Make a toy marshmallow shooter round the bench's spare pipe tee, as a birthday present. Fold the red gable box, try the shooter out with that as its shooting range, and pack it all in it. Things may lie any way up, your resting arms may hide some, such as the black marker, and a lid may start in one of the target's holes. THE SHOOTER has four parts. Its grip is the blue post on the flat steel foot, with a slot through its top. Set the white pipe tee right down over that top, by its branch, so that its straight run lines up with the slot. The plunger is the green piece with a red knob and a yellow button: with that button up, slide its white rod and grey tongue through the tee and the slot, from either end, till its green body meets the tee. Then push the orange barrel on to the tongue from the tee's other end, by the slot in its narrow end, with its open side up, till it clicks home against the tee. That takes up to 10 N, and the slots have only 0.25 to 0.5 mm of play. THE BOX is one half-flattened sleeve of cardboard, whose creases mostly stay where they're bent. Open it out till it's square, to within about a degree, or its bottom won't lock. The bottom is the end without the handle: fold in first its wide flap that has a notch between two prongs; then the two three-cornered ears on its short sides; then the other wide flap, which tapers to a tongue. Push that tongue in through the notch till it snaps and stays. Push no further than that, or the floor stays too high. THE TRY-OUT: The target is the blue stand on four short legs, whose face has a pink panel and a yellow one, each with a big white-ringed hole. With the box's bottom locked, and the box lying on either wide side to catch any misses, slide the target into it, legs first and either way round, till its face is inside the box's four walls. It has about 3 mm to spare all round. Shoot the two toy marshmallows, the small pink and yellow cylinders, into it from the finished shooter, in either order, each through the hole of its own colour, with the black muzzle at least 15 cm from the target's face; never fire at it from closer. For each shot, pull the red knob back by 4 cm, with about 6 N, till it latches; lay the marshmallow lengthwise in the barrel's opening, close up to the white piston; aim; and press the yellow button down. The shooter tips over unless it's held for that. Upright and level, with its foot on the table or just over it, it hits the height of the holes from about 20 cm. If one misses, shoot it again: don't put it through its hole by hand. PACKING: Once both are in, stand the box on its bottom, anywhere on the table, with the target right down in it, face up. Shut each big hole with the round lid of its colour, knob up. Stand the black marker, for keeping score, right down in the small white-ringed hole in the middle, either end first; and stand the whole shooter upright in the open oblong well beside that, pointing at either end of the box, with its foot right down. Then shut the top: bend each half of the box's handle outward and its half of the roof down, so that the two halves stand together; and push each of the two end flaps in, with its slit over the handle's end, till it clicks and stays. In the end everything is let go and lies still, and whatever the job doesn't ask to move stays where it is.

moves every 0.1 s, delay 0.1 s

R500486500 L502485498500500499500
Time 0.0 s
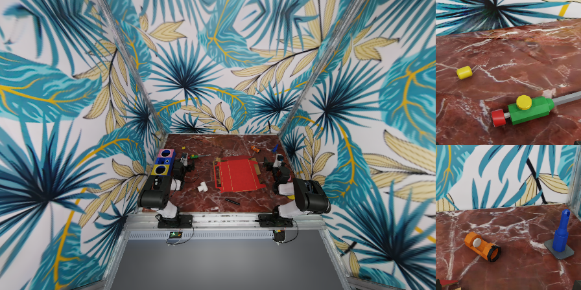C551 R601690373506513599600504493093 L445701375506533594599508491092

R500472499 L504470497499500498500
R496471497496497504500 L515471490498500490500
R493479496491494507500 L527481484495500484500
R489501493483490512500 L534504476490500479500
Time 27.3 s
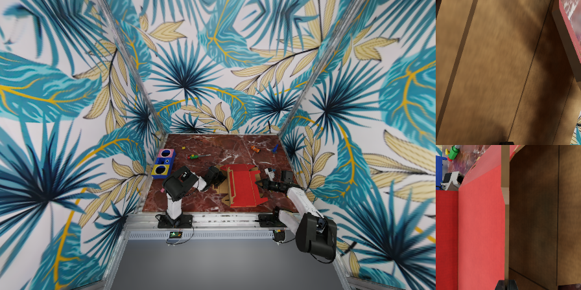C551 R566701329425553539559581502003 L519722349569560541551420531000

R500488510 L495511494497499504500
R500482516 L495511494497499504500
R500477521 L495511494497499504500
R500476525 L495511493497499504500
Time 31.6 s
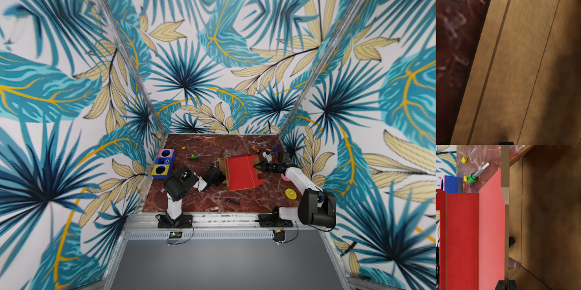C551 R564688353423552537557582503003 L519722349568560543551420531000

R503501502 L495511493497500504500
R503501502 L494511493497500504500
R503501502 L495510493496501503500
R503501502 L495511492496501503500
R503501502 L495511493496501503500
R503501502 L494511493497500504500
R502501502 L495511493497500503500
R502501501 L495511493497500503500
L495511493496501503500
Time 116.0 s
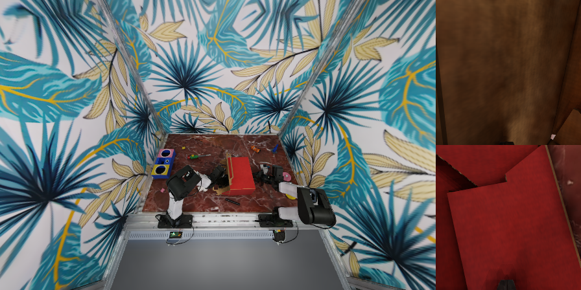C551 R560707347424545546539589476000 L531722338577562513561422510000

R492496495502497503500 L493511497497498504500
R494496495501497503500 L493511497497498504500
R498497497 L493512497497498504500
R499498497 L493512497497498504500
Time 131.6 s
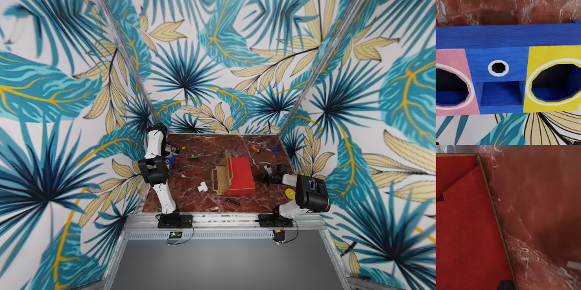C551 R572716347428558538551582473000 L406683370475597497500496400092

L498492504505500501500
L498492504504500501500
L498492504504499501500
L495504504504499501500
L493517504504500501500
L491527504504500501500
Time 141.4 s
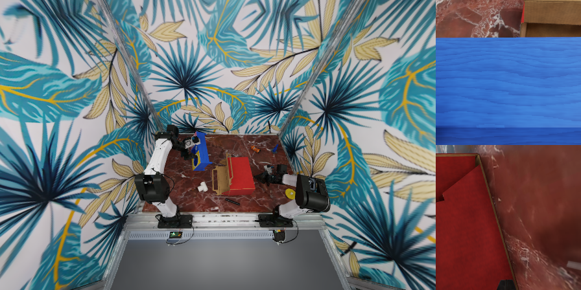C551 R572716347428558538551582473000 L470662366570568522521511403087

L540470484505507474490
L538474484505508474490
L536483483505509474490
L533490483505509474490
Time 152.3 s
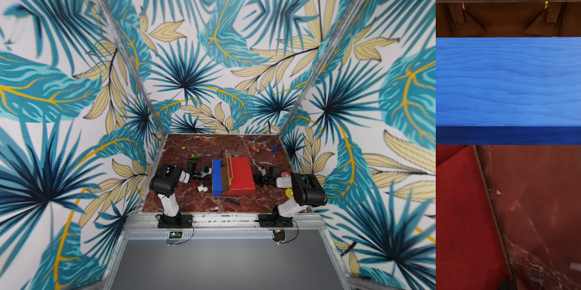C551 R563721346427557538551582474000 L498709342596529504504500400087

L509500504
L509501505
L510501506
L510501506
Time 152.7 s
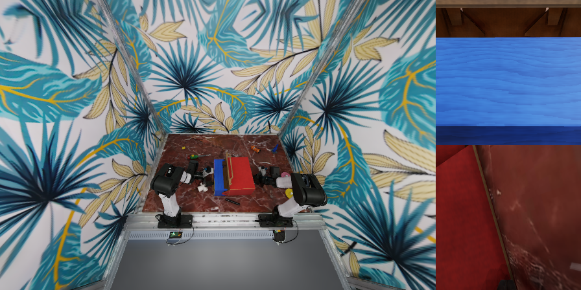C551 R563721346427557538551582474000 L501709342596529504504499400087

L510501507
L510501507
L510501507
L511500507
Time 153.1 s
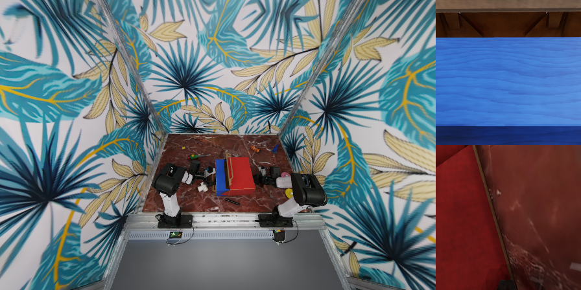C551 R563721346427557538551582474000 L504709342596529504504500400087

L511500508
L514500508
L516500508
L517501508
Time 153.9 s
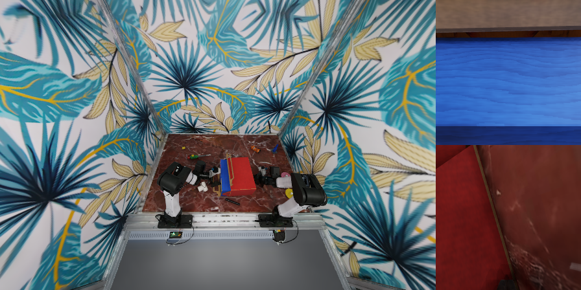C551 R563721346427557538551582474000 L513709342596529503503500400087

L512501509
L511501509
L512501509
L509501508
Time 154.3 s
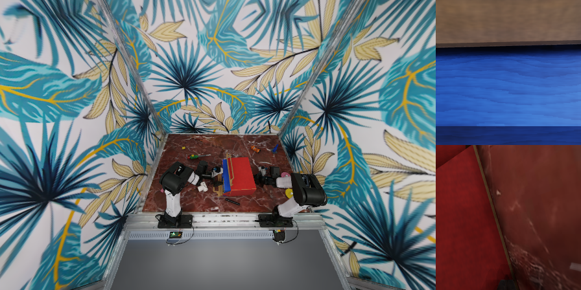C551 R563721346427557538551582473000 L517709342596529503503500400087

L508501508
L508501508
L510501509
L511502509
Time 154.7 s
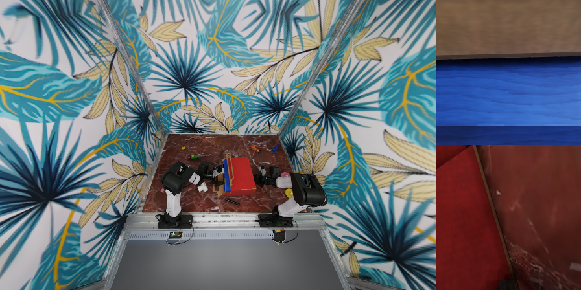C551 R563721346427557538551582473000 L519709343596529503503500400087

L508502508
L505501508
L503502508
L502502508
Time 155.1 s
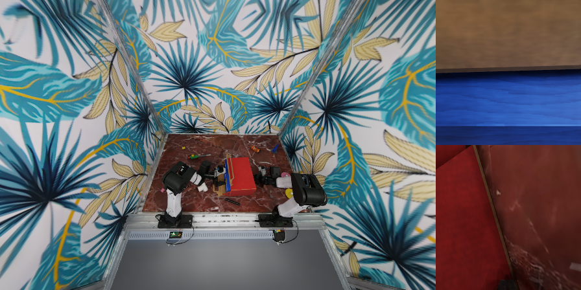C551 R563721346427557538551582473000 L521709343596529503503500400087

L502502508
L502502507
L502502507
L502502507
L502502507
L502502507
L502502507
L501501506
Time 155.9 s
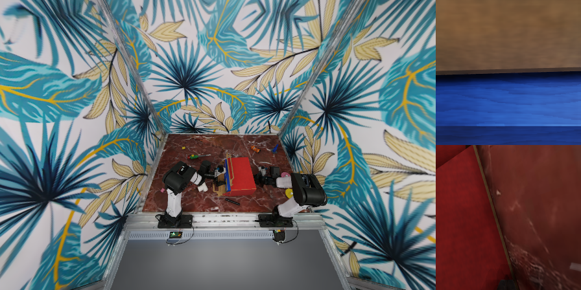C551 R563721346427557538551582473000 L521709343596529503504500400087

L500501504
L499501503
L499501503
L499501503
L499501503
L499501503
L499501503
L500501502
hold
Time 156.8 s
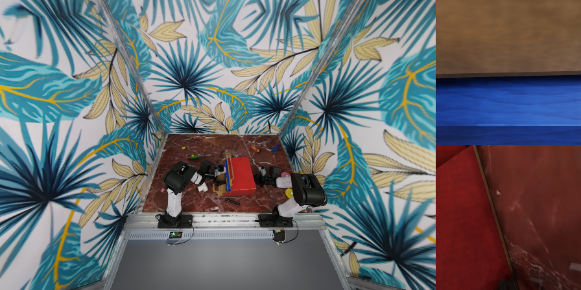C551 R563721346427557538551582473000 L522709344596529504504500400087

hold
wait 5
L499501501500499500514
L499501500500500500507
L500501500500500500506
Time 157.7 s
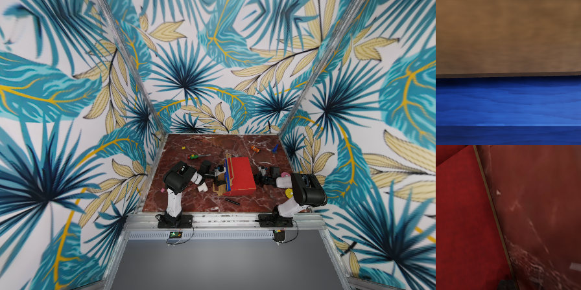C551 R563721346427557538551582473000 L522709345595529505505500400089

hold
L500499498
hold
L500496498
L500494498
L500494498
L501494498
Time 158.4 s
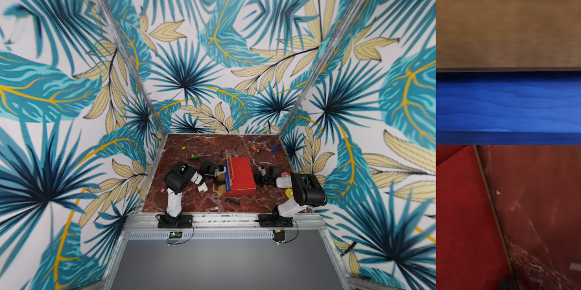C551 R563721346427557538551582473000 L521710345595530506506500400092

L491491497
L480488497
L482488496
L479486493502503498500
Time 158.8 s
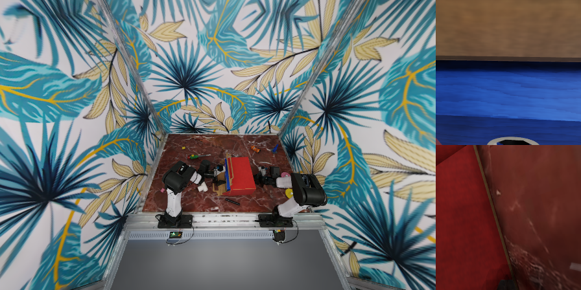C551 R563721346427557538551582473000 L519710346595531507508498400092

L481487489502504498500
L480487487501505498500
L485490487501505498500
L488492486501506498500
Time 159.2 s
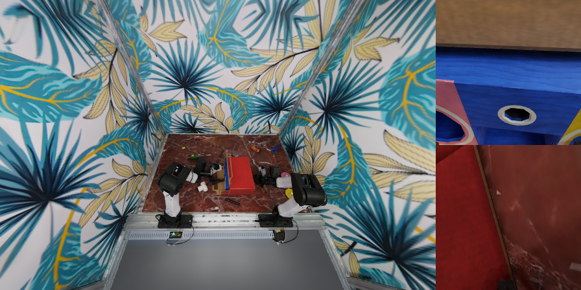C551 R563721346427557538551582473000 L513707348595531509510499401092

L489494484500506498500
L488492485501505498500
L489491486501505498500
L489491486501505498500
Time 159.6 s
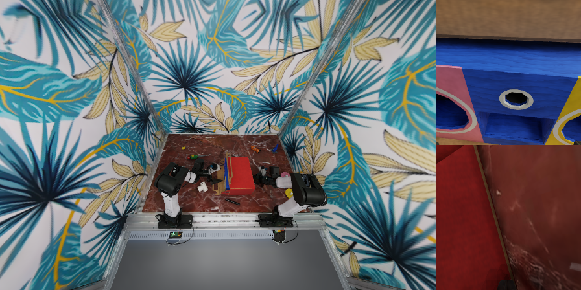C551 R563721346427557538551582473000 L510707347595531509510499400092

L489492486501505498500
L490493486501505498500
L494493486501506498500
L496494486501506498500
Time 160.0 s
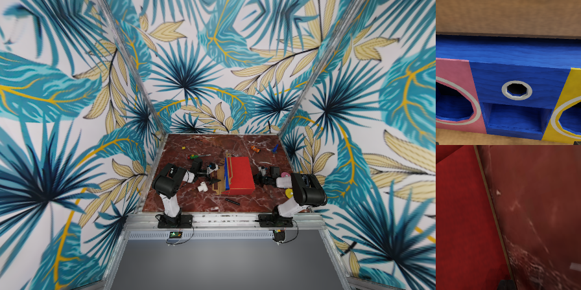C551 R563721346427557538551582473000 L507706347595531509510499400092

L498493487501505498500
L498492488501505497500
L498492489501504497500
L498492489501504497500
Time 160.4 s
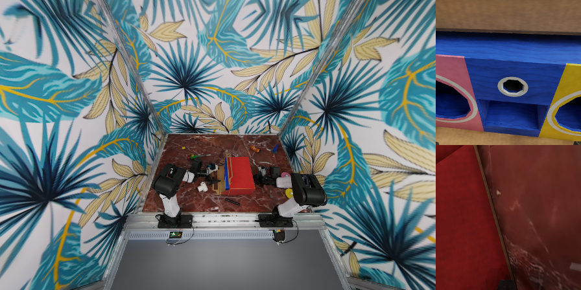C551 R563721346427557538551582474000 L507706346595532508509499400092

L498492489501504497500
L498492489501504497500
L498492489501504497500
L498492489501504497500
L498492489501504497500
L499493491501504498500
L500495494501503498500
L500499496
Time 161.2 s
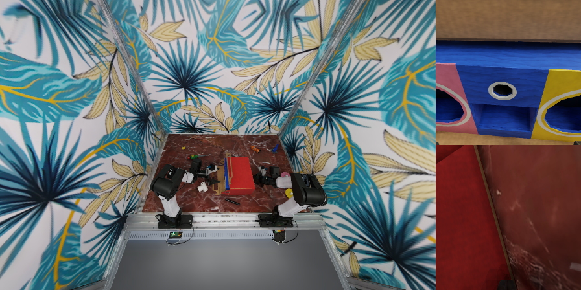C551 R563721346427557538551582474000 L507705344595530506506499400092

L499501498
L499501498
hold
hold
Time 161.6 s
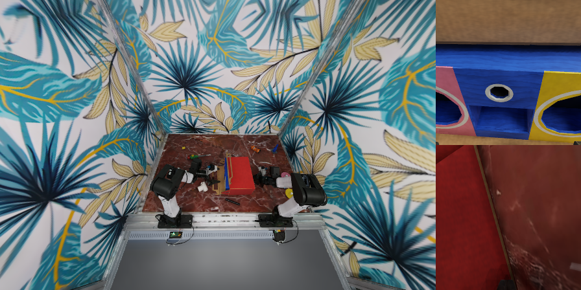C551 R563721346427557538551582474000 L507704344596529505506499400092

hold
L500503500493497501500
L501505501486494502500
L502507502479491502493
L502510502475489503493
L502511503473488503485
L502512503472488503488
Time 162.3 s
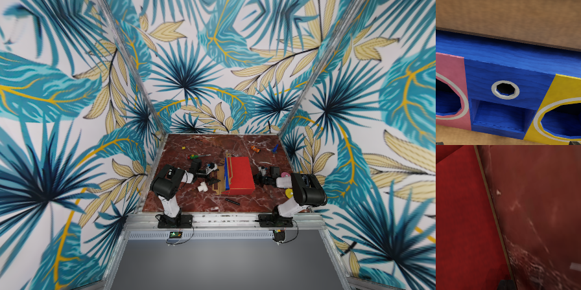C551 R563721346427557538551582474000 L507705344595530506512484402083

L503513502472487503484
L502514503472487504490
L503515503472487504487
L502516503472487503491
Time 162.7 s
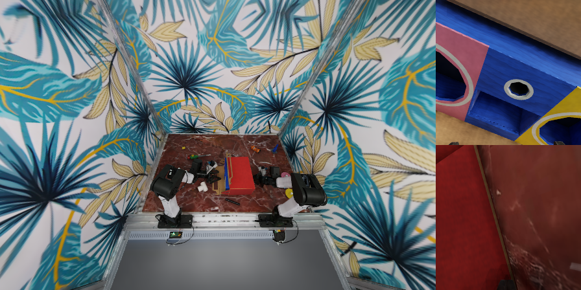C551 R563721346427557538551582474000 L507706345594533508521462410063

L502516503473486503488
L502516503473486503492
L502517503474486503489
L502517503474487503493
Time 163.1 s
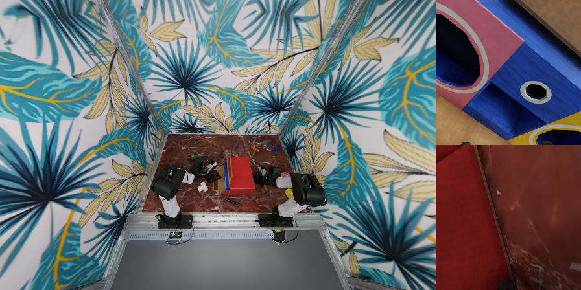C551 R563721346427557538551582474000 L508708346593536511531443424047

L501518503475487503490
L501518503475487503493
L501517503476487503489
L502517502476487503492
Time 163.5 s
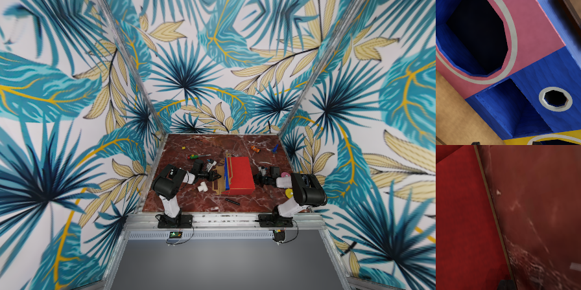C551 R563721346427557538551582474000 L508710346592538512538428441034

L502517503477486503488
L501517503477486503491
L501518503477486503487
L500517503477486503491
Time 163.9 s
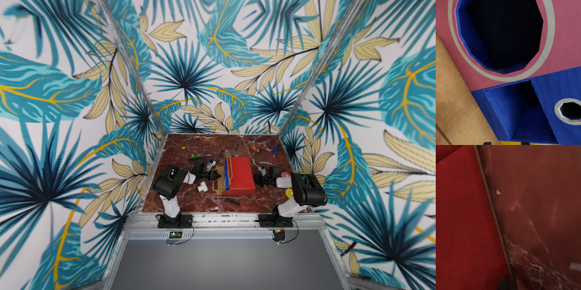C551 R563721346427557538551582474000 L508712347590541514543419461018

L500518502478487503490
L500517502478487502494
L501517502478486502493
L501517502478486502500
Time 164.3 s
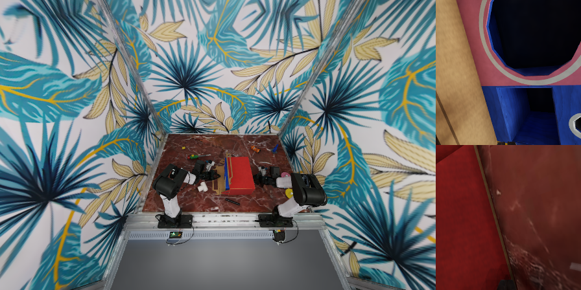C551 R563721346427557538551582474000 L508714347588544516546413481001

L501517502479486502500
L500517503479486502500
L500515503484489503500
L500513502489492503500
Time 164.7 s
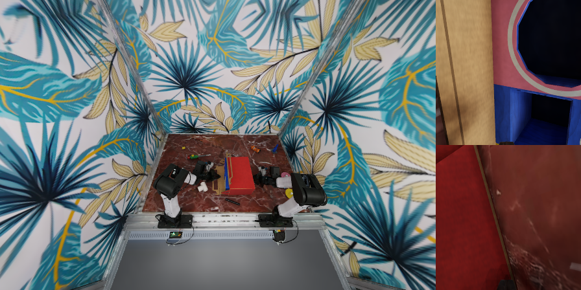C551 R563721346427557538551582474000 L508716347587546517547412501000

L500511502493495503500
L500510502495496503500
L501510502496497503500
L501510502497497503500
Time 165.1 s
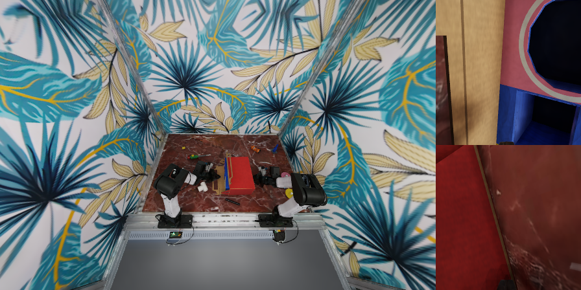C551 R563721346427557538551582474000 L508716347586548518547412508000

L501509502497498502500
L501509502498498502500
L501509502498498502500
L501509502498498502500
L501509502498498502500
L501509502498498502500
L501507502498498502500
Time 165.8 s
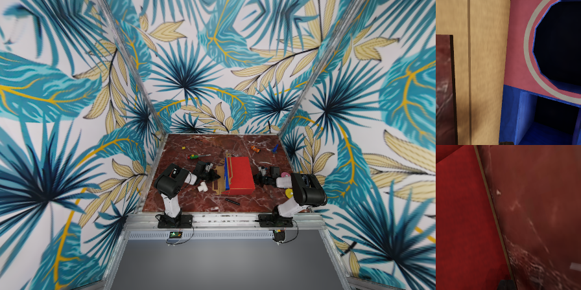C551 R563721346427557538551582473000 L508718347586548518548413509000

L501502503
L501499503
L501499503
L501499503
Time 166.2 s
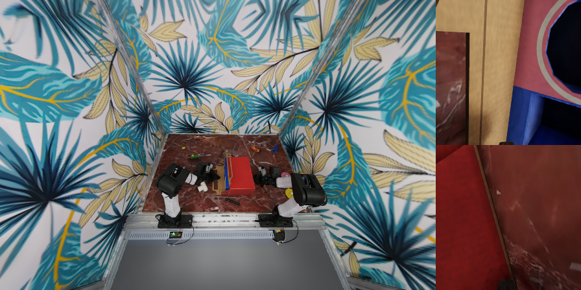C551 R563721346427557538551582473000 L508719347585550518549413511000

L501499503
L501499503
L502498503
L501499502
L501499501
hold
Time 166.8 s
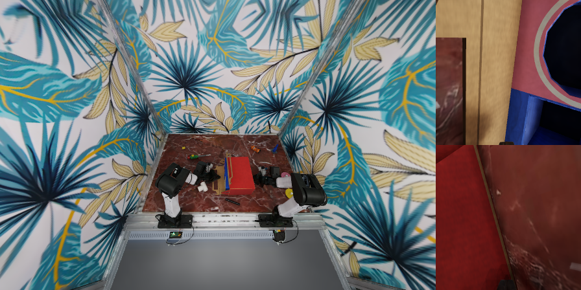C551 R563721346427557538551582473000 L508719347585550518549413511000

L508503501
L516507501
L521506501
L522503502
L520497505
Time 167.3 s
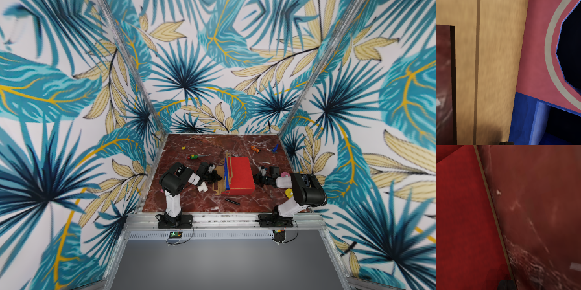C551 R563721346427557538551582473000 L513722346584551516550414512000

L520496506502498499500
L520497505
L521497504
L521497504
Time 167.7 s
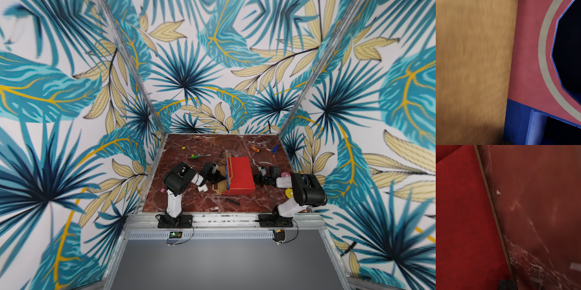C551 R563721346427557538551582473000 L519722346584551517550414512000

L521497504
L521498504
L521498503
L521498503
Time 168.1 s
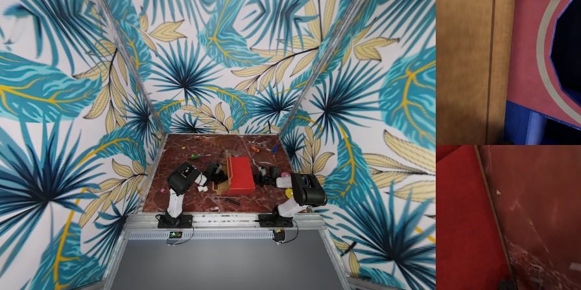C551 R563721346427557538551582473000 L525722346584551517550414511000

L521498503
L521497503
L521497503
L521498503
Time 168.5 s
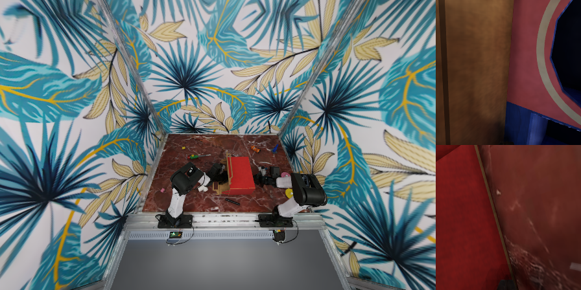C551 R563721346427557538551582473000 L532722346584551517550414511000

L521498502
L514499502
L507499502
L502500503
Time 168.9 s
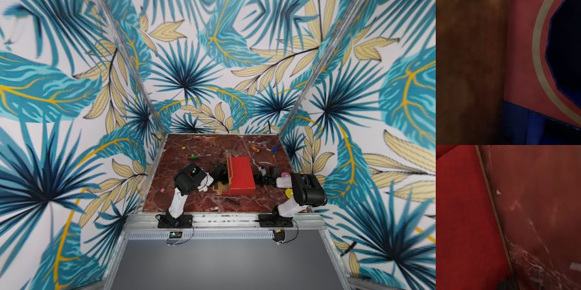C551 R563721346427557538551582473000 L537721346585550517549414511000

L502500502
L488497501
L475494501
L463491499
L457486499
